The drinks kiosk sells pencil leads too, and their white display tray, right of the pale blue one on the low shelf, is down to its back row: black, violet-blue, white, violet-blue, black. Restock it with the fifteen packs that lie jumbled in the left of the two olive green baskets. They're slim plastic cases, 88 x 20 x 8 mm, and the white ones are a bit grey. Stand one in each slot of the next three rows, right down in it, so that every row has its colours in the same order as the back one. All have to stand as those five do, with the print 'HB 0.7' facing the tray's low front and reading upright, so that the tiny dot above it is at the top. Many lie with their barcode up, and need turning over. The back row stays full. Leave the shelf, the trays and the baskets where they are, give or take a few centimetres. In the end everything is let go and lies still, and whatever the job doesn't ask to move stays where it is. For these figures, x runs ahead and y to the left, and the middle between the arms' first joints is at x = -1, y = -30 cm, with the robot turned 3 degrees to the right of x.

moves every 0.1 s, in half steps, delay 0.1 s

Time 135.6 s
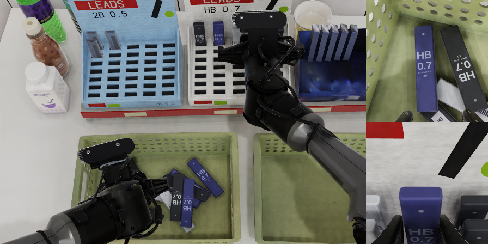C563 R518684384504547588600499496019 L456702317479588542596509528030

L494500501
L494500501
L494500501
L494500501
L496500500
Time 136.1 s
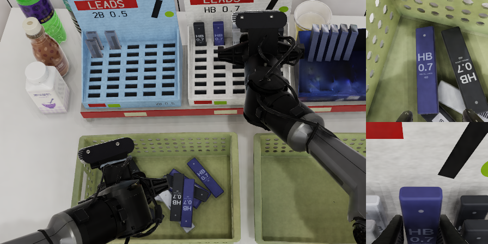C563 R518684384504547588600500496019 L455702317479588543595509528030

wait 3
L490522503511498505500
R500500498 L485538506521498508500
R498500498 L485538506521498508500
R498502500 L497532506517502504500
L502528504510502501500
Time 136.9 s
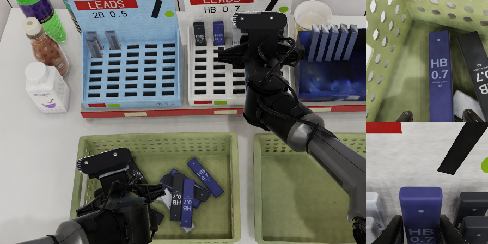C563 R518685384504548588600500496019 L452707318474583549594511531030

R498502500 L502528502508502501500
R498502500 L504526500
R498504500 L504520500
R498506500 L504518500
R498508500 L504516500
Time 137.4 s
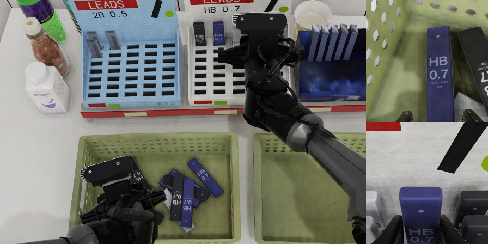C563 R518686384504548588600500496019 L451713318473580553594511531030

R498508500 L504516498
R498510500 L504512498
R500510500 L504510498
R500506500 L502506498
L502502498
